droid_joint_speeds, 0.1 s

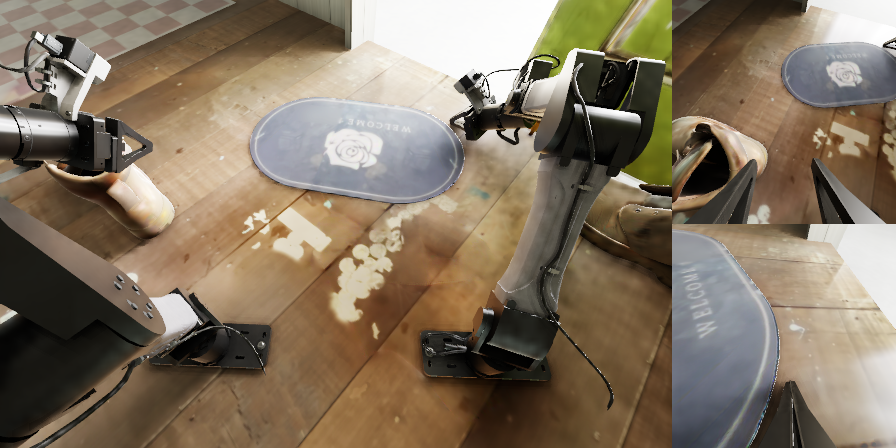R joints -16 139 99 -14 -43 -51, 570 -275 14, 60 54 -59, 71 -70 9, 0. L joints 46 67 70 -68 39 53, 244 333 238, 67 -20 -71, -28 -96 1, 58. Camera -81 -4 546, 52 5 -85, 4 -100 -3

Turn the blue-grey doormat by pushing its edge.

[0.05, -0.21, -0.46, 0.31, 0.03, 0.09, 1.00, 0.00, 0.00, 0.00, 0.00, 0.00, 0.00, 0.36]
